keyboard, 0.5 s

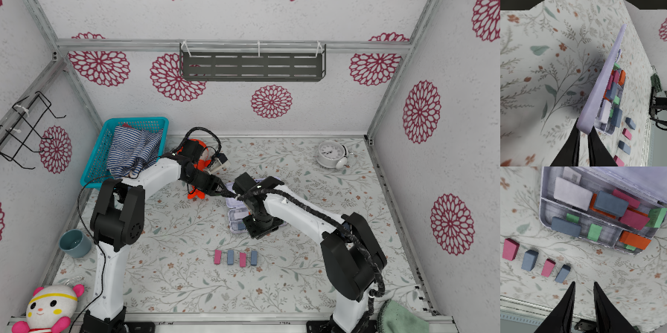R 39 792 379, 1 100 7, 89 -4 46, 26. L -87 813 541, 72 69 1, 54 -55 -64, 11. Camera 875, 0 78 63, 100 0 0

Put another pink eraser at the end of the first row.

R> d20 w53 k2 q32 L> x5
